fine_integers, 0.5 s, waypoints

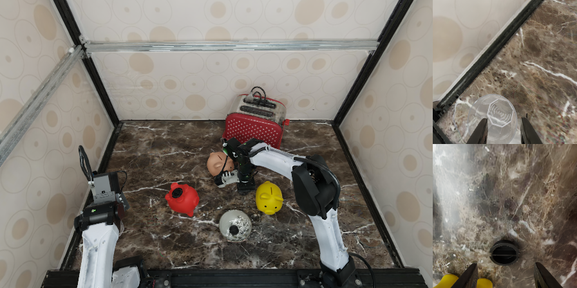R 336 -50 39, 0 0 -100, 99 12 0, 54. L 202 416 162, 44 48 -76, 62 -77 -13, 31. Camera -141 60 879, 64 0 -77, -1 -100 0
33594,-4966,3943,20776,23523,32,5376,20248,41576,16202,-25280,-8276,-8670,3137

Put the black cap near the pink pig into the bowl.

33522,-5317,1609,20826,23486,34,5486,20173,41558,16178,-25290,-8273,-8637,3162
